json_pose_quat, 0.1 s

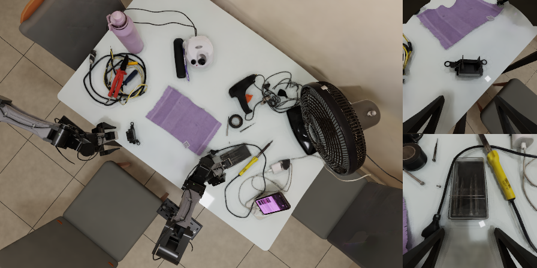R 303 -301 20, 58 -26 -78, -40 -92 0, 90. L 113 143 58, 52 -47 -71, -66 -75 1, 92. Camera 296 -205 1320, 6 4 -100, 62 -79 0
{"right": {"position": [0.303, -0.301, 0.020], "rotation": [0.070, 0.922, -0.193, 0.328], "gripper": 0.090}, "left": {"position": [0.113, 0.143, 0.058], "rotation": [0.137, 0.866, -0.326, 0.353], "gripper": 0.092}}

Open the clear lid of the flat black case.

{"right": {"position": [0.308, -0.295, 0.018], "rotation": [0.070, 0.925, -0.189, 0.322], "gripper": 0.091}, "left": {"position": [0.113, 0.143, 0.057]}}
